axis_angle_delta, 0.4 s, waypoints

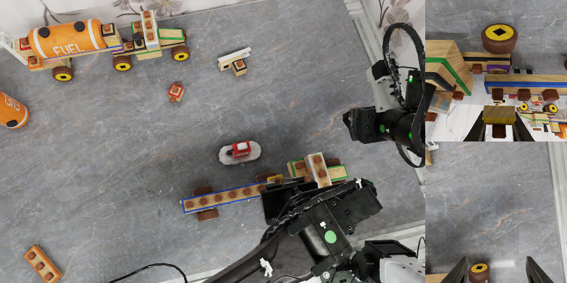R 310 -353 155, 50 -3 -87, -6 -100 0, 65. L 210 -142 134, 50 -4 -86, 1 100 -3, 30. Camera 162 7 759, 26 -6 -96, -22 -98 0

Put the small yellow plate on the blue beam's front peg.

right position: 0.0 0.0 0.0; rotation: -0.08 -0.94 0.32 0.1; gripper: 6.5
left position: -0.1 0.0 -0.7; rotation: -1.00 -0.03 -0.02 1.1; gripper: 0.0
